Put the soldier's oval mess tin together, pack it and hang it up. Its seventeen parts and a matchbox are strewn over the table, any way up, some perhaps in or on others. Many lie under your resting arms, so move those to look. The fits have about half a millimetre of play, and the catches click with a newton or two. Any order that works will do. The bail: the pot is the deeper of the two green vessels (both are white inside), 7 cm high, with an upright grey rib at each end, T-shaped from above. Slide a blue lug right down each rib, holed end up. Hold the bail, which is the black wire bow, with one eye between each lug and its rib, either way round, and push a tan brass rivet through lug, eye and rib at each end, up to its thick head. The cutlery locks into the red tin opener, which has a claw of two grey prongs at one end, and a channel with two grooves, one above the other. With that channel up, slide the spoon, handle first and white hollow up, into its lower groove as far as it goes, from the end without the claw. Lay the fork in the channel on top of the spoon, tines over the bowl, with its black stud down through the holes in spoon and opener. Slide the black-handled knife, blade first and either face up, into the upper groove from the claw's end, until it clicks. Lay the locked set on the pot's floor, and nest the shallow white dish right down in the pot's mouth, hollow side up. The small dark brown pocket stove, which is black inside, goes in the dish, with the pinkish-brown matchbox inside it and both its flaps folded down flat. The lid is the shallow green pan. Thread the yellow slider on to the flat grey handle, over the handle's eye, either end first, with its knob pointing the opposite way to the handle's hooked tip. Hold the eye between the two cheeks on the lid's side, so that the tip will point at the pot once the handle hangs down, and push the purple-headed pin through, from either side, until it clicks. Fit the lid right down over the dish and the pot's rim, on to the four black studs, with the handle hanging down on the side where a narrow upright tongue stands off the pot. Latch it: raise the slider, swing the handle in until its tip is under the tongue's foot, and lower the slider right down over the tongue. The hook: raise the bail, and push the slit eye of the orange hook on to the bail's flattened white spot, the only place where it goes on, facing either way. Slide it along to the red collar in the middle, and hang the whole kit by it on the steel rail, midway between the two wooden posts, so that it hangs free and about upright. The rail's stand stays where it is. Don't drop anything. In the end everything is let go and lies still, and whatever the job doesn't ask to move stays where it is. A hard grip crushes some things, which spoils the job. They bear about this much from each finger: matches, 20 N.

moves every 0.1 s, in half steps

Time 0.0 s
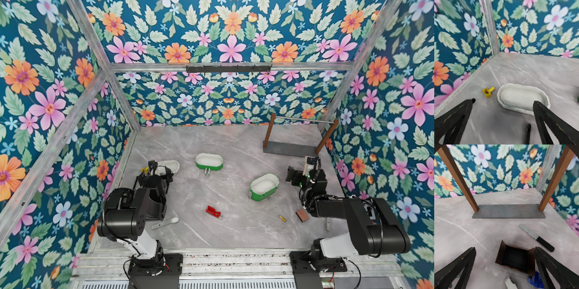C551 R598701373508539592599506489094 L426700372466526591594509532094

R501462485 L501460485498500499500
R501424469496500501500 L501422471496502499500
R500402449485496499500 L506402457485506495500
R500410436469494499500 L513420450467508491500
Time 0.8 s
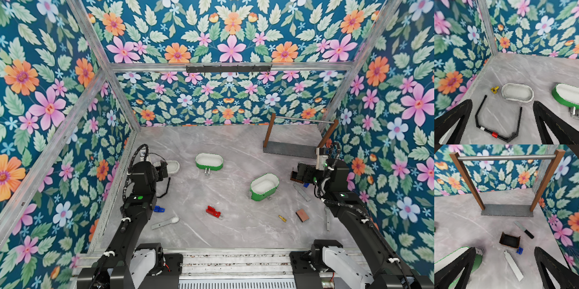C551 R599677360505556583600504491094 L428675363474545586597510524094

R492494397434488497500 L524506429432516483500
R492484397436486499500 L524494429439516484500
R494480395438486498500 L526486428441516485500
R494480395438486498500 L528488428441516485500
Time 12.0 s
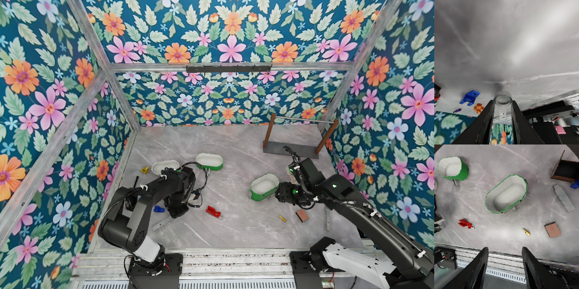C551 R561682329474591533596529495054 L453716323479596483562499422027

R415540504495520524489 L509492514500458498490
R414538502495520524489 L511490514501458498490
R413538504495520524494 L512490516500458500490
R413538506496520526490 L512490516500458500490
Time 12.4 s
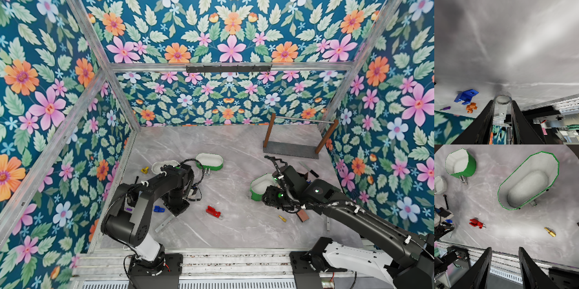C551 R548688327466589531591539489041 L454716325483596480576499435027

R413538506496520526490 L510492516500458500490
R413536504496518526494 L509492514500458500490
R409534505498516525489 L509490514500458498490
R407534505498516527489 L512490516500458498490
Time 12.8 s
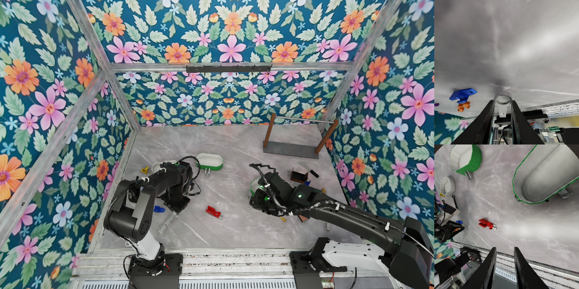C551 R535694326457585529585549482026 L454716327487597477587500450027

R409536505498516527494 L512492516500458498490
R409534505498518527489 L512492516498458500490
R407532505498516527489 L512492516498458500490
R406530503498516527494 L510492516498458500490
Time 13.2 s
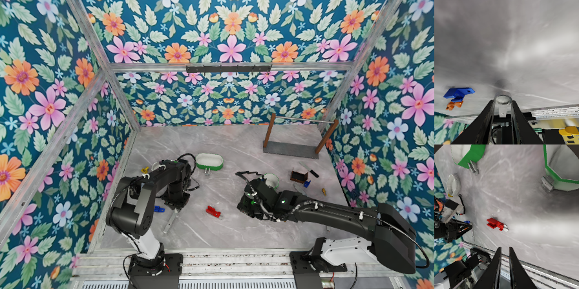C551 R521700325449581529578558476013 L455717329492597475594500467027

R408532503498516527494 L510490516500458500490
R408532501498516527494 L510490516498458499490
R410532502498516527500 L510490516498458499490
R425536505499514523496 L511492520498452499490
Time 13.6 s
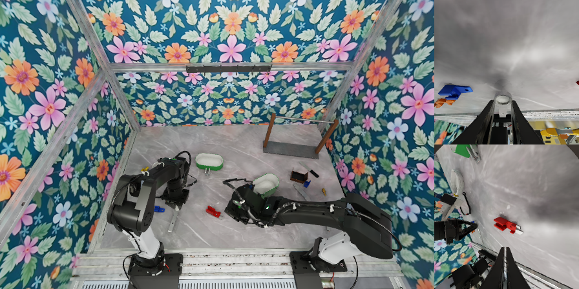C551 R508707324442576529570565471002 L456716331497597474599499485027

R440538508501512520500 L513492520498448500490
R460536511502510516500 L513492522498444500490
R473538508502506510500 L514492524498442500490
R485526506503504505500 L512492526500440500490
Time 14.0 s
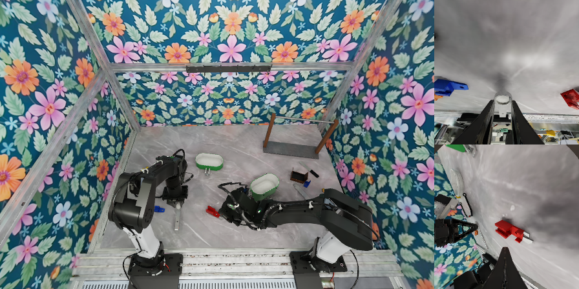C551 R502712325438572530565569468000 L456717333503596474600500510027

R490516502 L512494526500438500490
R496510501 L515494529500438500490
R500512498 L516494533500438498490
R503514497 L514494536501438498490
